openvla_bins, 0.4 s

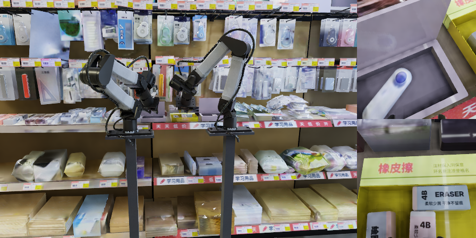R 27 -42 1464, -12 54 83, 99 4 12, 36. L -131 -38 1412, 22 54 81, 95 6 -30, 35. Camera 329, 0 -98 -22

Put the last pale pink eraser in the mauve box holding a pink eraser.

131 134 127 124 128 122 100 129 128 128 128 125 127 98
